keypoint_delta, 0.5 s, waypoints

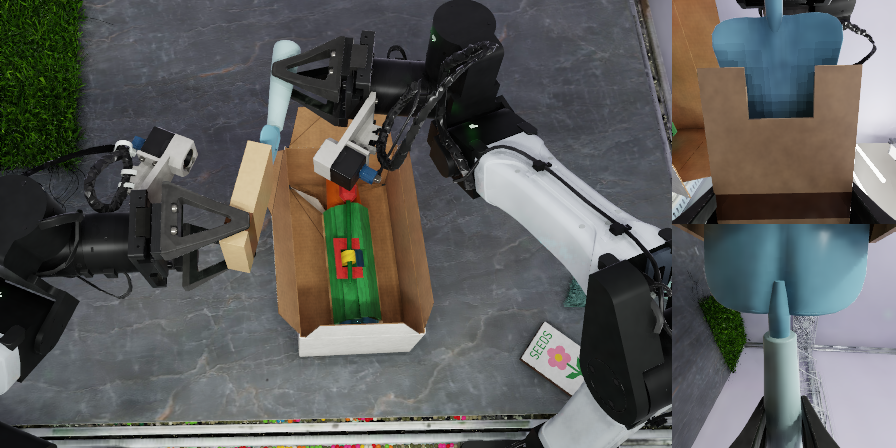R -20 582 386, -99 7 11, -7 -100 0, 26. L -61 581 209, 100 -1 7, -1 -100 0, 80. Camera 850, 5 93 36, 100 -5 0

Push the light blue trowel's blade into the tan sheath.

R492501473499472500502524501 L500500500501541499500459499
